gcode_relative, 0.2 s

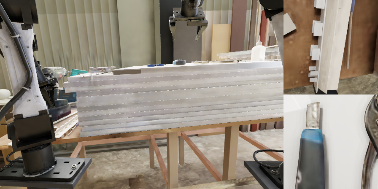R 331 -95 344, 60 2 -80, -1 -100 -3, 82. L 203 419 121, 15 -24 -96, 19 -95 26, 13. Camera -305 11 253, 97 12 -20, 11 -99 -5

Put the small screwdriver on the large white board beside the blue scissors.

T1 G91 G1 X0.3 Y-29.0 Z3.4 A0.0 B0.6 C0.8 S82.2
T2 G91 G1 X0.0 Y0.0 Z0.0 A0.0 B0.0 C0.0 S13.3
